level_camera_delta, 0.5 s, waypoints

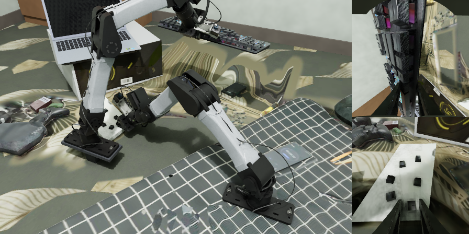R -225 791 961, -64 60 47, 59 1 80, 36. L 88 459 1085, 39 75 54, -44 66 -60, 34. Camera 822, 0 62 78, 100 0 0

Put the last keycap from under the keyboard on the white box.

R518436493499502499501 L500500500500500500466
